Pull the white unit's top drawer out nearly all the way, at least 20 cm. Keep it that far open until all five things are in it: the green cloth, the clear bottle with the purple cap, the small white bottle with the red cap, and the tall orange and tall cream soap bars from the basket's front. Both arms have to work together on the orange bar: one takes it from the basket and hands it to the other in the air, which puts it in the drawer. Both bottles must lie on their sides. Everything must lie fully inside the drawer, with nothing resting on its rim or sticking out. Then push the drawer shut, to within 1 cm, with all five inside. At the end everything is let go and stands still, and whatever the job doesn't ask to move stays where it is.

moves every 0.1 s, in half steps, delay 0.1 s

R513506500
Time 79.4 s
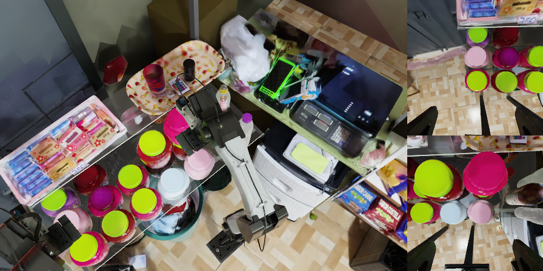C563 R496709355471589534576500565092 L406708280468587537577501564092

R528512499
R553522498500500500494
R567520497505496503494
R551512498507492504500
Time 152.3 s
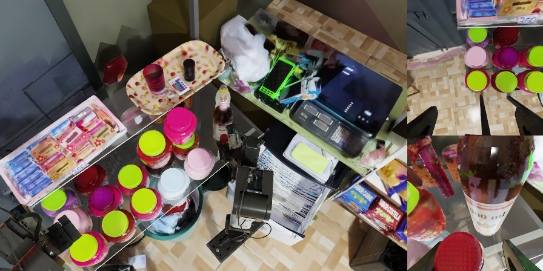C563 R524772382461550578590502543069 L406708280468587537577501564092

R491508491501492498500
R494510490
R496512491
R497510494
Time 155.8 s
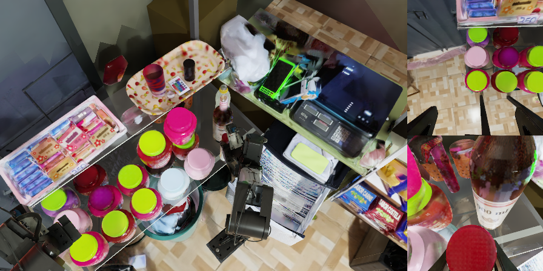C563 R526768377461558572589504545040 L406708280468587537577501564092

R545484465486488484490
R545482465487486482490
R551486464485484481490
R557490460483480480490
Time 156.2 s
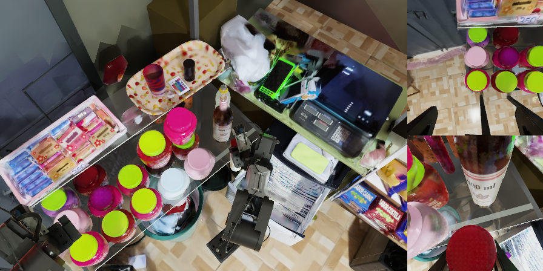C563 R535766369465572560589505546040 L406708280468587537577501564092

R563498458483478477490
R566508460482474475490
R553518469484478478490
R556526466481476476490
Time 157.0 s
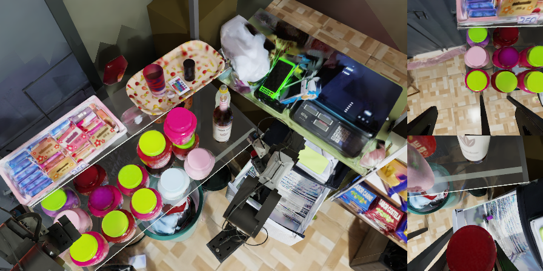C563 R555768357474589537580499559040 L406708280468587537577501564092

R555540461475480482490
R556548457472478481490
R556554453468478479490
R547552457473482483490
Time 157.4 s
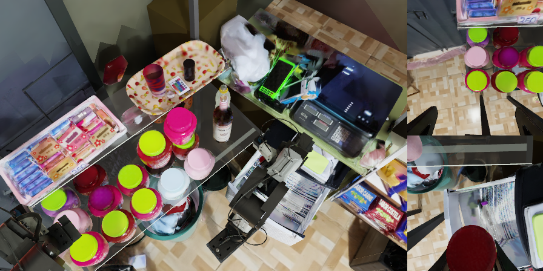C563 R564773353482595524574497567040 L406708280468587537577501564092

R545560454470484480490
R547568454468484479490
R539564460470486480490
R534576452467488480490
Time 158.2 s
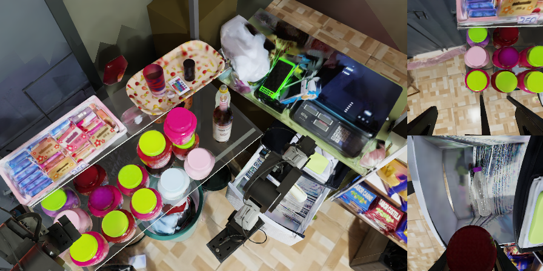C563 R580789348506600504565493575040 L406708280468587537577501564092

R499600443462492482490
R493604435461496484490
R492606437461496484490
R491606436461498484490
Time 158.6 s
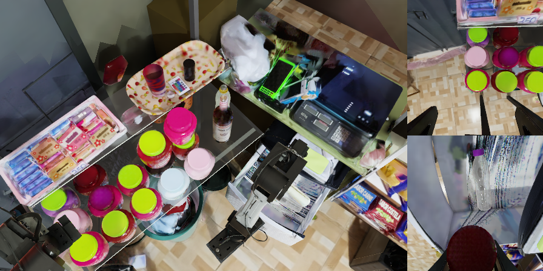C563 R583803347518598495561493579040 L406708280468587537577501564092

R484608435465498486490
R482606436466500487490
R479596437469502490490
R475596437471502491490
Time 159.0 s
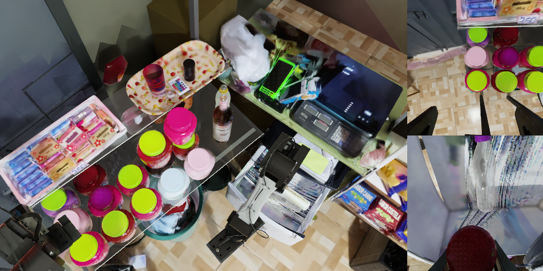C563 R584818345526596487559495580040 L406708280468587537577501564092

R478596443475504491490
R478588448477504492490
R478586452477504492490
R486586463481504490490
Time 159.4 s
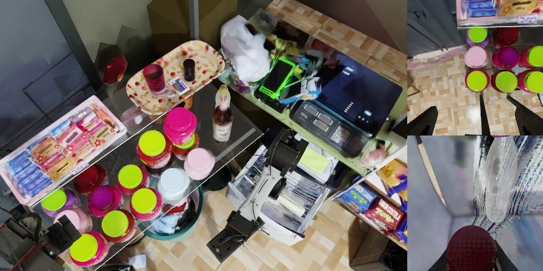C563 R582832342529594481559498580040 L406708280468587537577501564092

R486582466482502491490
R484584458481504490490
R483586455481504490490
R483582455481504490490
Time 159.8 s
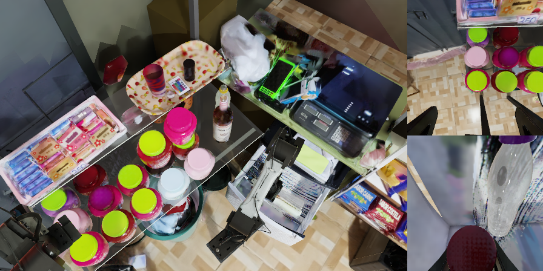C563 R582846343533592479560497580040 L406708280468587537577501564092

R482576452481502492490
R487566452484502492490
R487558452483502493490
R485546451483502493490
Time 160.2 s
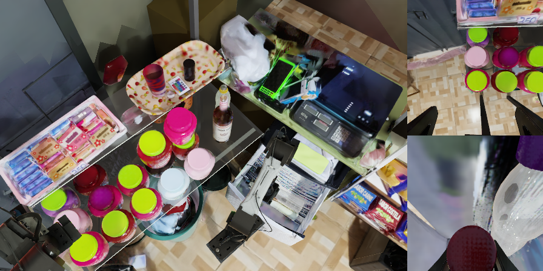C563 R582857343535591477560497580040 L406708280468587537577501564092

R485538451485502494490
R486532450484502496490
R486530450486502497490
R487528448486502497490
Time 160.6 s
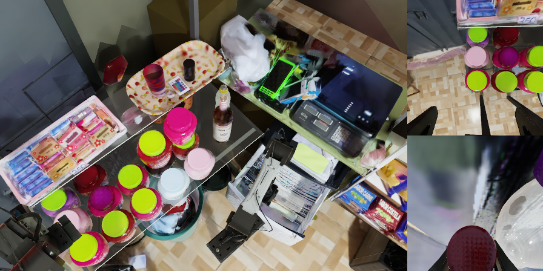C563 R583862343536590476560497580040 L406708280468587537577501564092

R486526445486502497490
R486526445485502499490
R485526447485500499490
R487520448485500499519
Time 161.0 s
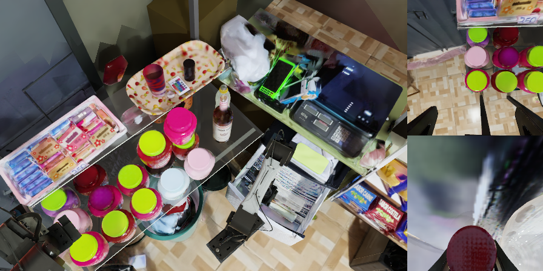C563 R583864343537590476560497580040 L406708280468587537577501564092

R484516449485502499519
R481514449486502501517
R481514447486502501500
R476514442485502503500
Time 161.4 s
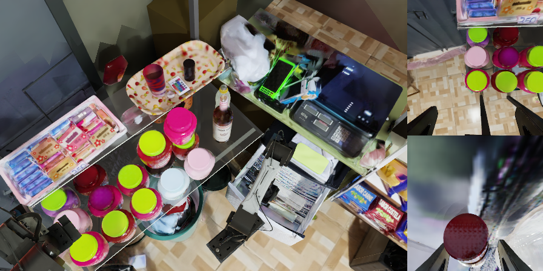C563 R584864344539589476560495580058 L406708280468587537577501564092

R476514442485502503500
R478512448487502502500
R484506462490500502500
R492502477
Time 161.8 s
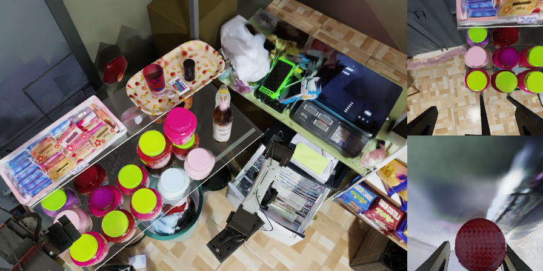C563 R582866338538588472560500580058 L406708280468587537577501564092

R495500488
R497500496
hold
hold
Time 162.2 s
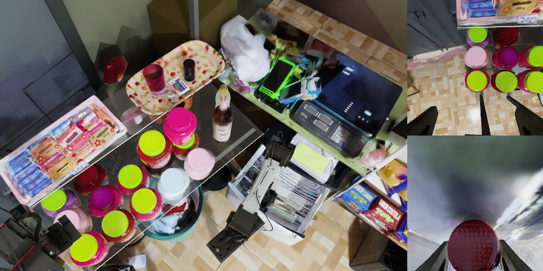C563 R581866337538588471560501580058 L406708280468587537577501564092

hold
R501486503
R503472506
R508450511
R520428531
R527408544509500496500
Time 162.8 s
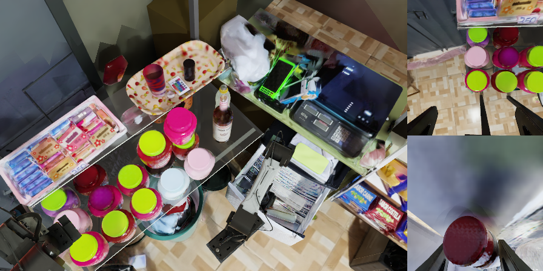C563 R579862334536587467560505580058 L406708280468587537577501564092

R529400547509500496500
R523402537508502497500
R522404532506502497500
R518402530506500497500
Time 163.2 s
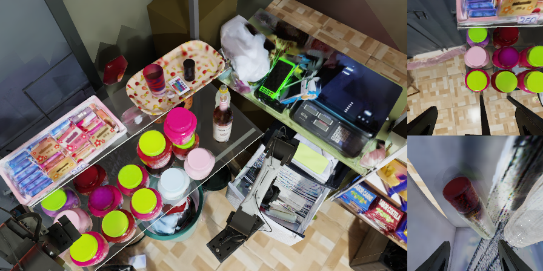C563 R582848337536587468560504580058 L406708280468587537577501564092

R516400529508500497500
R518424530509500496500
R515424528510500498500
R507418522507500499500
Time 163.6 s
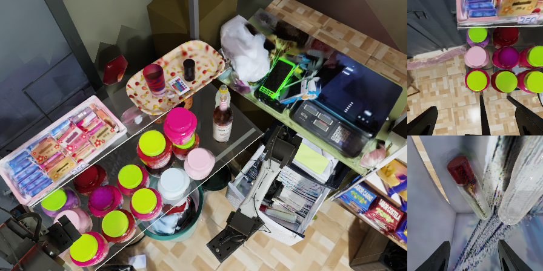C563 R582836338537588469560503580058 L406708280468587537577501564092

R504402522508502502500
R508424531512502499500
R500426534515502501500
R485422524512502507500
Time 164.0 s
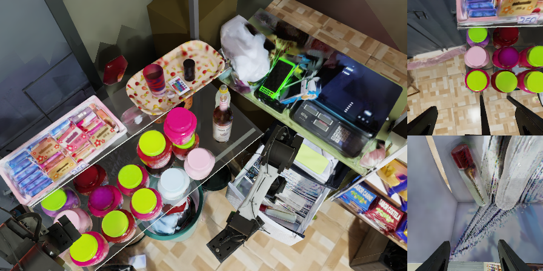C563 R583824339536588469560504580058 L406708280468587537577501564092

R478408525516502508500
R489430535518502505500
R479434536520502508500
R463430528519502512500
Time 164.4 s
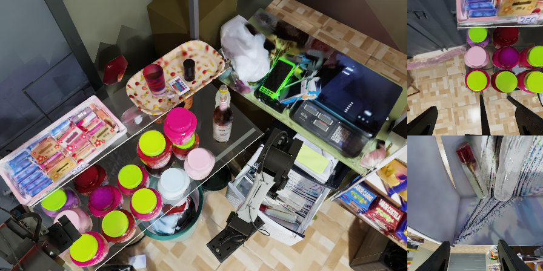C563 R581813339532590470562504578058 L406708280468587537577501564092

R455414533522502514500
R468434535522502509500
R462440534523504512534
R448438525520504517534
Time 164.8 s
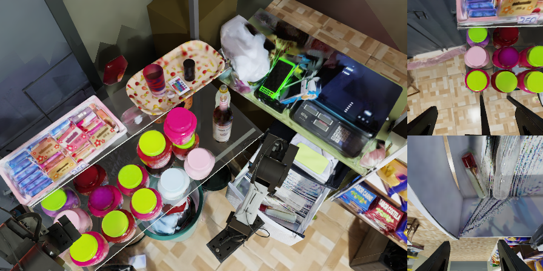C563 R576803341528593475563502578075 L406708280468587537577501564092

R438424528526504520516
R454440532524504515500
R450442530523504517500
R442440524521504520500
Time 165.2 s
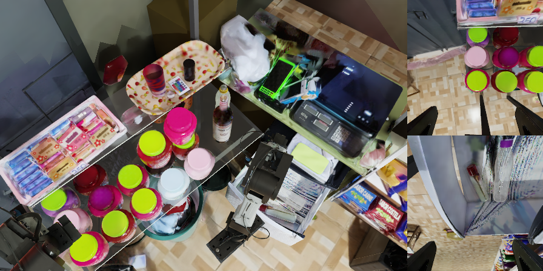C563 R569794342520596480565502576091 L406708280468587537577501564092

R436424532527504521500
R454438537527504517500
R451436537527506517500
R445430536526506518500
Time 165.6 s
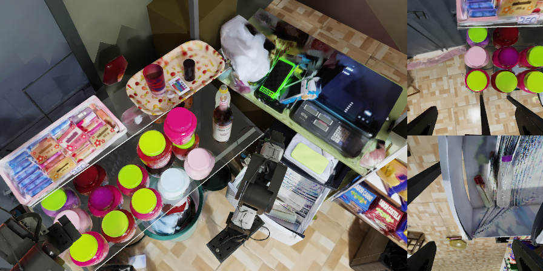C563 R562786342512598486566503575091 L406708280468587537577501564092

R438412544530506520500
R456428549530504516500
R454426548530506516500
R444422538526504518500
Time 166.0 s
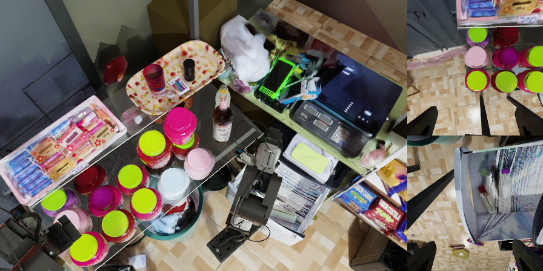C563 R555778344505600493568502573091 L406708280468587537577501564092

R436408541532506521500
R453424543529504518500
R450424539528506519500
R441418534526504520500
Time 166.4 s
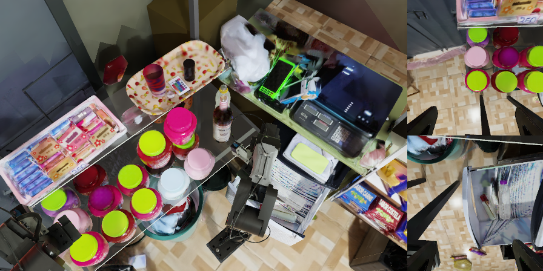C563 R548769346497600500570502571091 L406708280468587537577501564092

R431404536531504523500
R447420536529504518500
R443422531528506519500
R432420525525504522500
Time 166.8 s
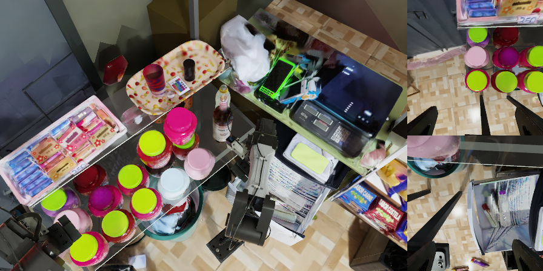C563 R541760348491599509571501570091 L406708280468587537577501564092

R422406527528504524500
R440420527526504520500
R436424523523504521500
R427422518521504520500
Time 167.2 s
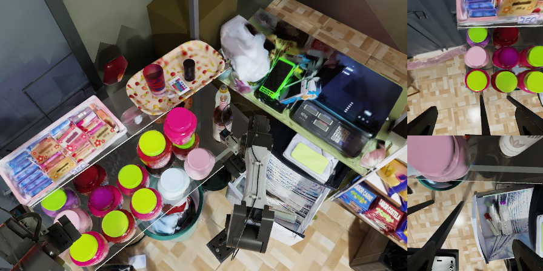C563 R533752350484597517572500569091 L406708280468587537577501564092

R415412519524502524500
R435422516523504521500
R433426512520504522500
R425426510518504521500
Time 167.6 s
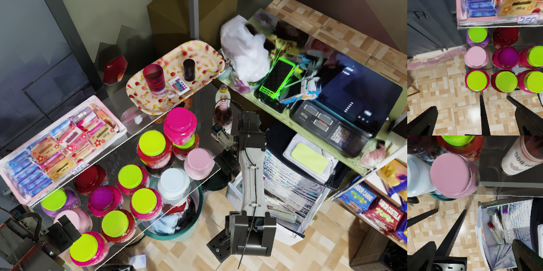C563 R524745352478595523573501569091 L406708280468587537577501564092

R412418512522502523500
R434428510519504519500
R431430511519504519500
R422428511521502520500
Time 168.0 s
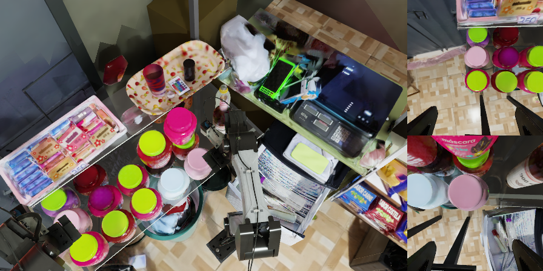C563 R513740353473592527573502569091 L406708280468587537577501564092

R410422511523502521500
R437432508518504517500
R438432506517506516500
R430432508518504517500
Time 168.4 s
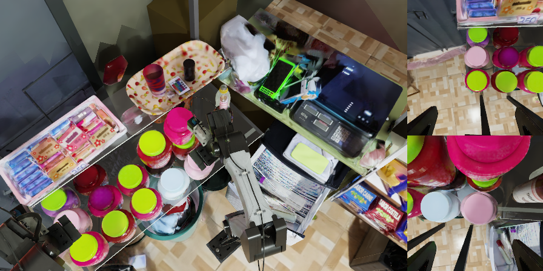C563 R502735354468589531572502570091 L406708280468587537577501564092

R413428511520502517500
R439442509515504515500
R440446507510504515500 L498502508502500501500
R430442508513504514500 L496504516504500502500
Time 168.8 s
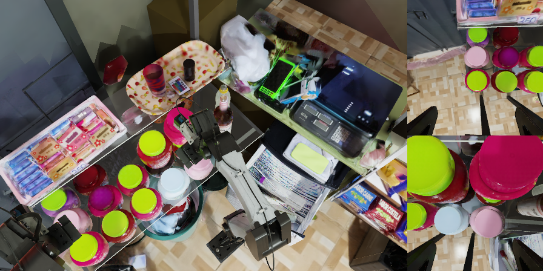C563 R491730354464586536571501570091 L405708280468587537577501564092

R411432510516500517500 L495506522504500505500
R437442508513502514500 L501510516
R440442507512504515500 L499514524504496502500
R431438507514502516500 L495514536506496506500
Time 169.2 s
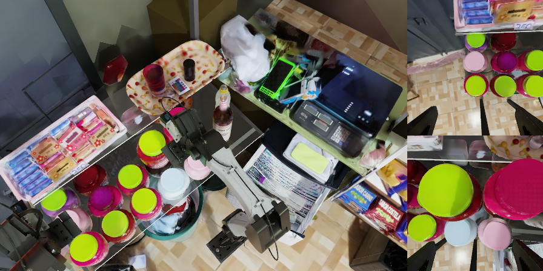C563 R480726355460583538570501571091 L404708285466585541578501563092

R413432506517500518500 L493518544508494506500
R436442505514500516500 L498516526505494503500
R436442505512502515500 L495516531507492504500
R429438506514502516500 L491516547511492508500
